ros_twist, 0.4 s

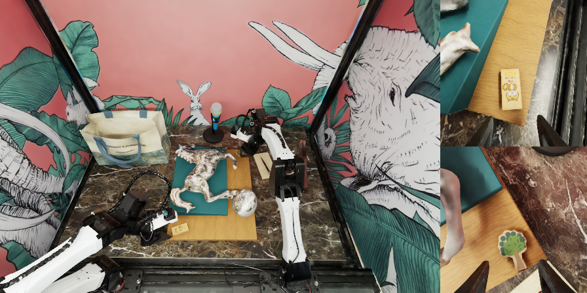R 526 -179 81, 17 35 -92, 87 -50 -3, 54. L 149 128 95, 16 -60 -78, -96 -28 2, 48. Camera -123 -61 900, 64 0 -77, 1 -100 1

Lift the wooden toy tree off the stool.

right_twist: {linear: {x: 0.003, y: 0.017, z: -0.042}, angular: {x: 0.00, y: 0.01, z: 0.00}}
right_gripper: {position: 0.052}
left_twist: {linear: {x: 0.008, y: -0.026, z: -0.040}, angular: {x: 0.01, y: -0.01, z: 0.02}}
left_gripper: {position: 0.047}
